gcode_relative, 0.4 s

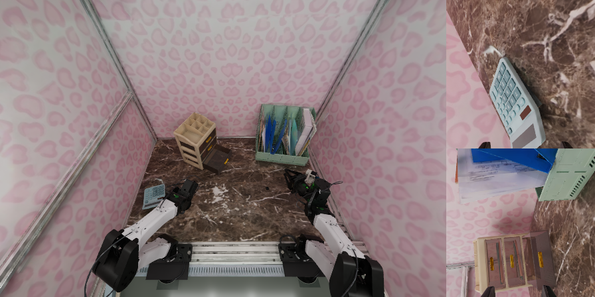R 320 -271 188, 90 39 -22, -19 -10 -98, 34. L 247 319 103, 50 54 -68, -48 -48 -73, 49. Camera -93 40 898, 63 2 -77, 0 -100 -2

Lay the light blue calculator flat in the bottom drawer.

T1 G91 G1 X-13.2 Y-36.6 Z19.2 A-0.4 B-0.2 C-4.1 S34.4
T2 G91 G1 X-25.7 Y16.2 Z-26.1 A7.1 B0.8 C0.5 S48.7
